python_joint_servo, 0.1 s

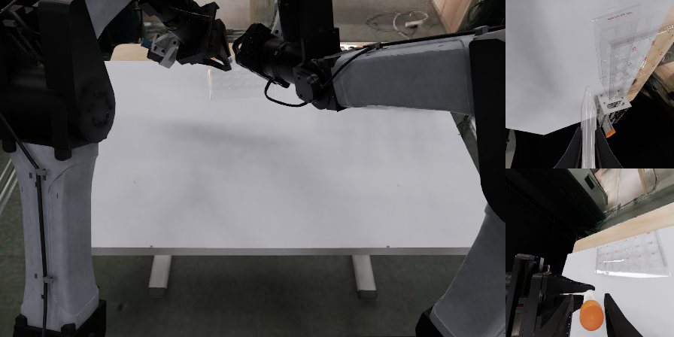R joints 26 103 64 14 -7 41, 468 19 179, 77 50 -40, 16 -75 -64, 36. L joints -11 129 122 -66 27 -94, 481 58 143, 18 -50 -85, 95 -12 27, 14. Camera -60 9 559, 59 0 -81, 0 -100 0
right.servo_j([0.446, 1.790, 1.125, 0.250, -0.120, 0.717])
right.gripper.move(0.036)
left.servo_j([-0.191, 2.254, 2.132, -1.144, 0.478, -1.645])
left.gripper.move(0.014)

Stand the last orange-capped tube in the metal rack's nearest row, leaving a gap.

right.servo_j([0.446, 1.791, 1.122, 0.244, -0.121, 0.718])
right.gripper.move(0.000)
left.servo_j([-0.190, 2.238, 2.117, -1.142, 0.479, -1.638])
left.gripper.move(0.000)
